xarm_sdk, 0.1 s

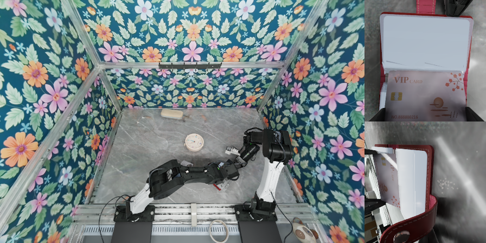R 232 -252 11, -47 63 -62, 46 -43 -78, 0. L 169 -146 30, 27 -25 -93, -70 -72 -1, 84. Camera -110 62 911, 62 0 -78, 0 -100 0
right.set_servo_cartesian([231.7, -252.2, 10.8, -128.6, -4.8, 40.8])
right.set_gripper_position(0)
left.set_servo_cartesian([168.5, -145.6, 30.2, -179.2, -21.7, -44.4])
left.set_gripper_position(753)

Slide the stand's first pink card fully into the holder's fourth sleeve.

right.set_servo_cartesian([231.6, -252.1, 10.8, -128.5, -4.8, 40.7])
left.set_servo_cartesian([171.1, -141.1, 33.5, -179.7, -21.2, -46.7])
left.set_gripper_position(575)
